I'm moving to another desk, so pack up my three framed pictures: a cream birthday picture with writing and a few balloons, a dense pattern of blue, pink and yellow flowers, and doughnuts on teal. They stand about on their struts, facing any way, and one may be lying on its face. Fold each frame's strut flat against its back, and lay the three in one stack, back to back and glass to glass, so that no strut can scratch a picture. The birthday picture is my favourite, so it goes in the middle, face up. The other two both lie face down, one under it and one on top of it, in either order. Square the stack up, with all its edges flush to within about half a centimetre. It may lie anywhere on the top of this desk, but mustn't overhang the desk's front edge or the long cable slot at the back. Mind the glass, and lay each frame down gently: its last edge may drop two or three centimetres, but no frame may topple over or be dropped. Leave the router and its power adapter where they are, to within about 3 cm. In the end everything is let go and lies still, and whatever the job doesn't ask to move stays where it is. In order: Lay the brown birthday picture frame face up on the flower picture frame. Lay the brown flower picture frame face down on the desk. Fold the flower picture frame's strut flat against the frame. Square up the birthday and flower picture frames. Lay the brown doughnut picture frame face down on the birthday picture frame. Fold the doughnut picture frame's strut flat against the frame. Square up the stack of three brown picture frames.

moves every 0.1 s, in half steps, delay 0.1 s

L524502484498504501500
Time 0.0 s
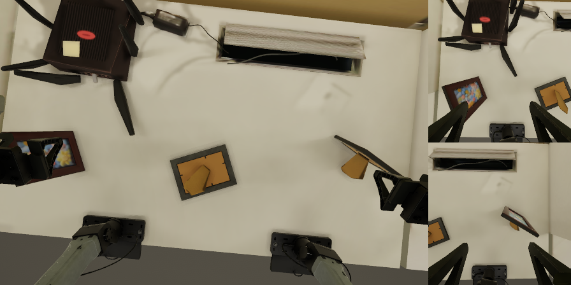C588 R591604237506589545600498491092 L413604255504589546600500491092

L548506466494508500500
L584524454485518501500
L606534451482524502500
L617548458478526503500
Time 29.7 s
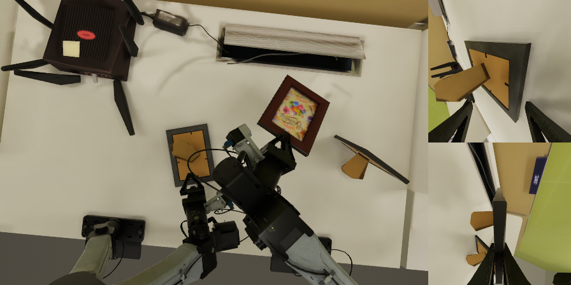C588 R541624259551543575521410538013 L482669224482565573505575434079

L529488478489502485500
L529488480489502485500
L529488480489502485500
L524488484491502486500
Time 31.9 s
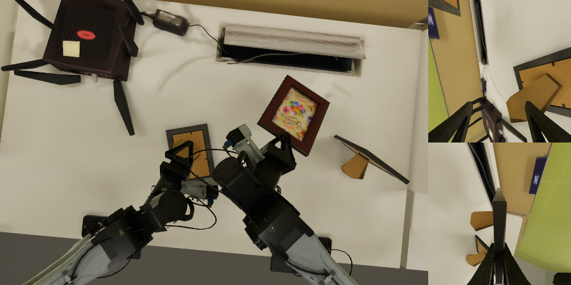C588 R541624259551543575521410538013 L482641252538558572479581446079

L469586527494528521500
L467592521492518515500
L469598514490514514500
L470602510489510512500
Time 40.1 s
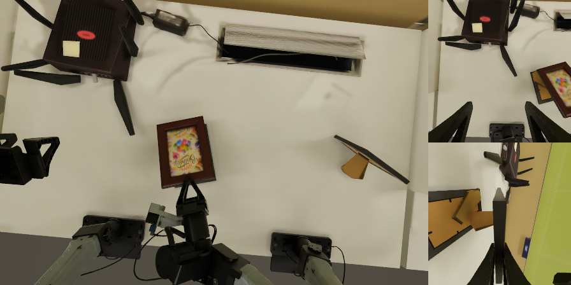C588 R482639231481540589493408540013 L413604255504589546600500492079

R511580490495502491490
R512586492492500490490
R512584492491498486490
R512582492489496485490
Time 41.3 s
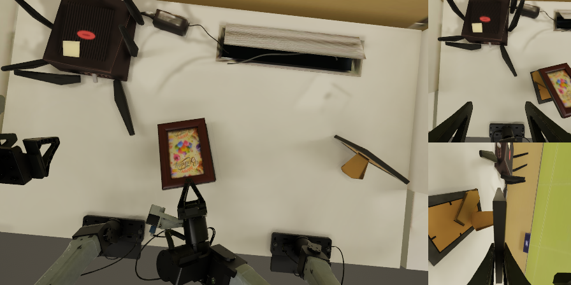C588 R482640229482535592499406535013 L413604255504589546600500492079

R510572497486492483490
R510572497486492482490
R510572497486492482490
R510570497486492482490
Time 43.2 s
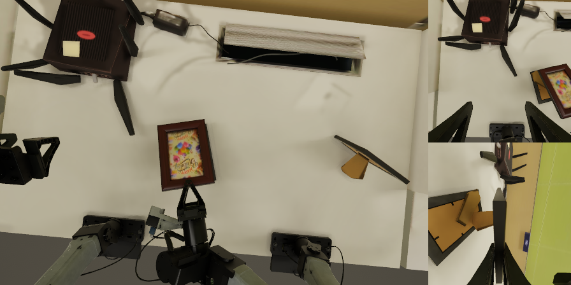C588 R481642227482534592498406535013 L413604255504589546600500492079

R487528485492498494490
R482512485496498499490
R479490486498500507490
R474480483499500509490
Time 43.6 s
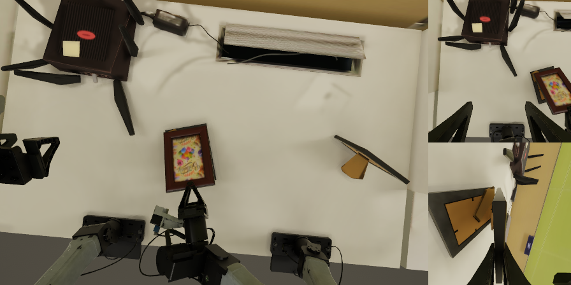C588 R483650225485542589487410541013 L413604255504589546600500492079

R471478482501500510490
R470478485501500510490
R472480484501500510490
R474476490501500510490
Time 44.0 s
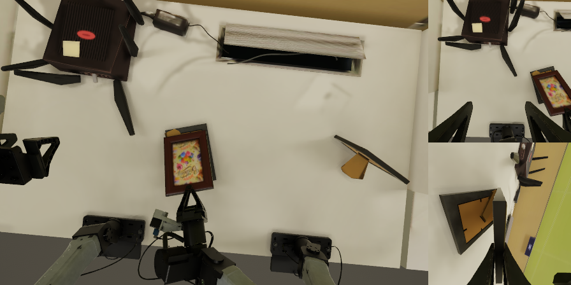C588 R481652222486544588485411543013 L413604255504589546600500492079

R477476493503500510490
R478476497503498510490
R480476496503498510490
R480476496503498510490
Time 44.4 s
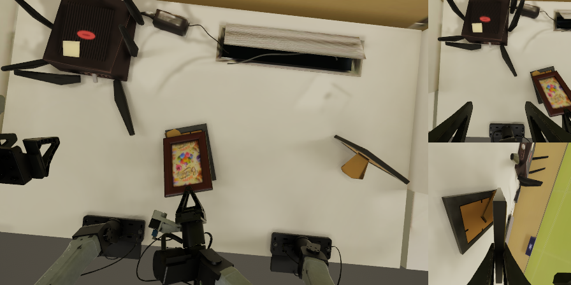C588 R481652221485545588486411543013 L413604255504589546600500492079

R480476496503498510490
R480476498502500508490
R488478502504500507490
R495484504504502505490
R503492503
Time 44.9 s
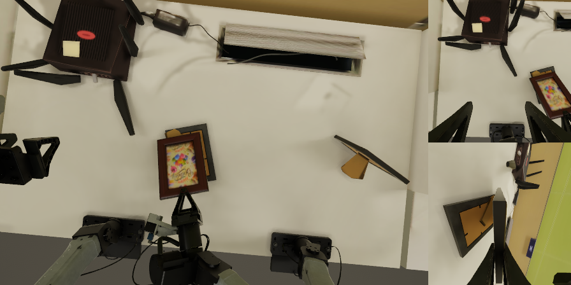C588 R478650221482544588489410543013 L413604255504589546600500492079

R505492503
R505492503
R505492503
R503494503
R503494503
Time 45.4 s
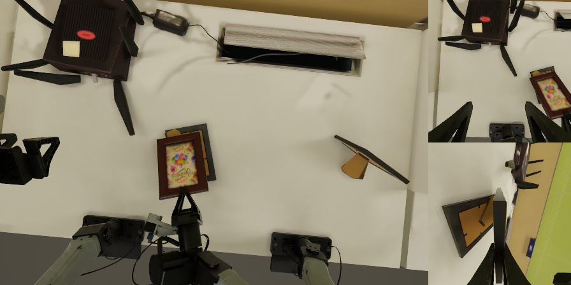C588 R478650221483543589489410542013 L413604255504589546600500492079

R503494501
R503496501
R501496502
R500496500
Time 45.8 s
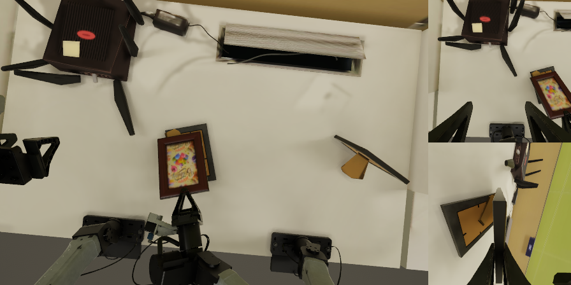C588 R478650221483543589489410542013 L413604255504589546600500492079

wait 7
R511504522
R524510541501502502490
R534518548
R545534548498502492490
R530536526495498491490
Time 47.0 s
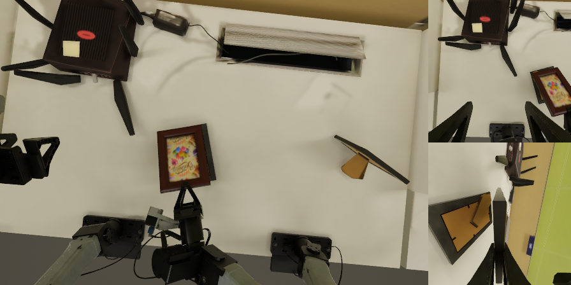C588 R481648228484539591495408539013 L413604255504589546600500492079

R518530509493494492490
R508524498494494494490
R506520498492494496490
R508520499495496497490
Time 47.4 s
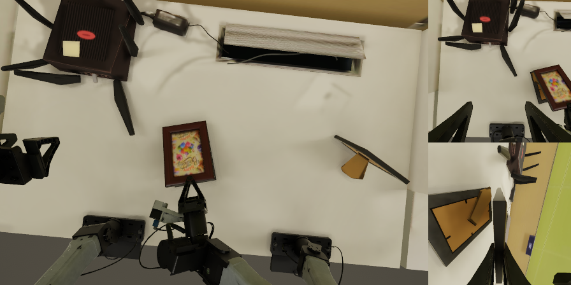C588 R482650229484540590492408539013 L413604255504589546600500492079

R508520499495496497490
R506516500
R504510501
R502504499
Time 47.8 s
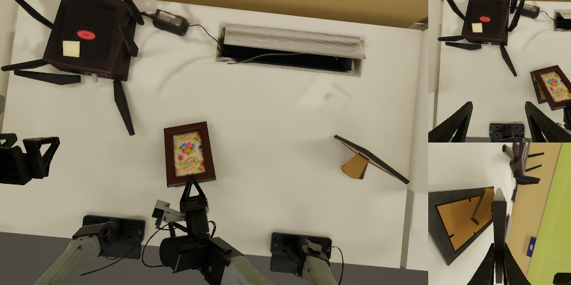C588 R483652229483542589490409541013 L413604255504589546600500492079

hold
hold
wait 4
R501510497
R501522496503500503490
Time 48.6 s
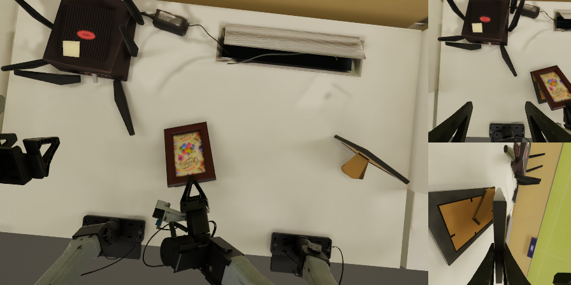C588 R483652229483542589491409541013 L413604255504589546600500492079

R503526495
R504530494
R503526495500500494490
R501522496500500494490
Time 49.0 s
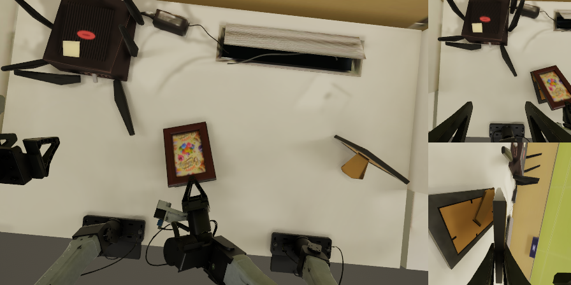C588 R483653229481541589495409540013 L413604255504589546600500492079

R501522496500500494490
R501522496500498494490
R501522496499500492490
R501522496499500492490
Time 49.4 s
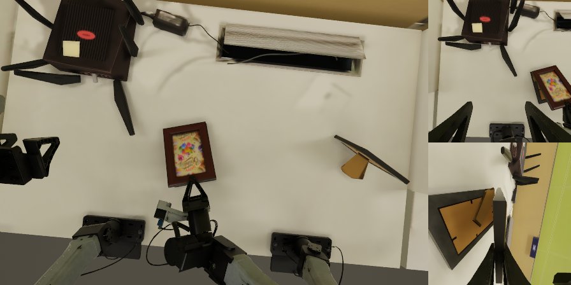C588 R483653229481540590495408540013 L413604255504589546600500492079

R499520496499500492490
R499516498
R500508500
R500506500
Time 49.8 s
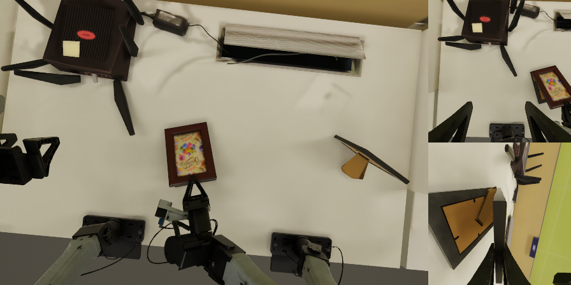C588 R484655229482541590493409540013 L413604255504589546600500492079

R497506499
R497506499
R498504501
R499504498
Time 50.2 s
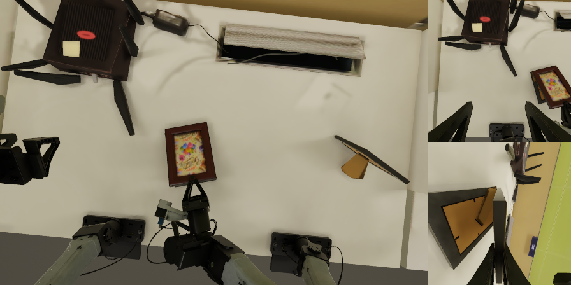C588 R484655229483540590492408539013 L413604255504589546600500492079

R497504499
R497504499
R499504498
R497504497
R499504498
R497506499498498501540
R497506497498498501540
R496508495499498503540
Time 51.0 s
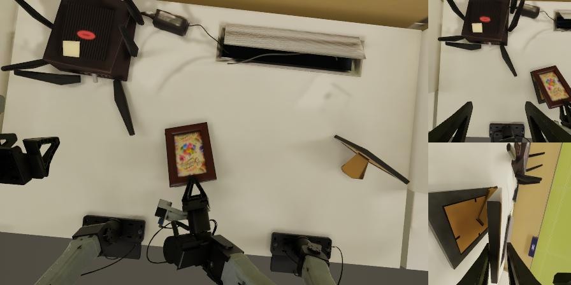C588 R484657229483541589490409540051 L413604255504589546600500492079

R494502496501500504529
R492508494501500504520
R489512491502500506506
R487514492502500508500
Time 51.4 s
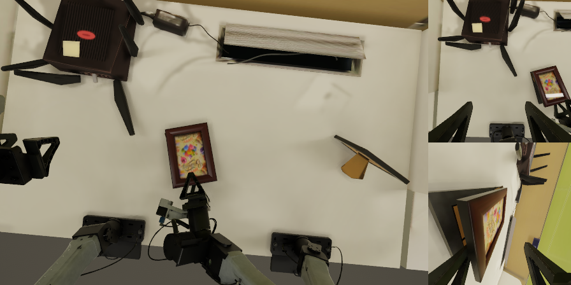C588 R483660228484543589488410541079 L413604255504589546600500492079

R489516493503502510500
R494514496502502508500
R499510496502502508500
R501500485504502507500
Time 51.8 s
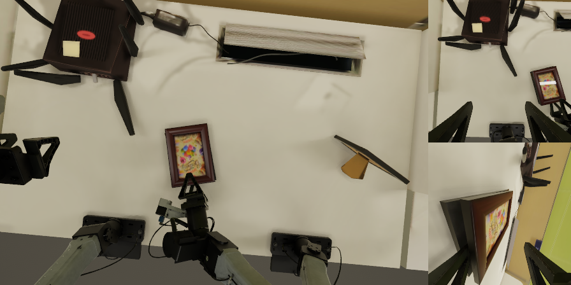C588 R482664228483543589489410541079 L413604255504589546600500492079

R506496473504502507500
R510494455504502505500
R518492446504504505500
R515494451493504504500
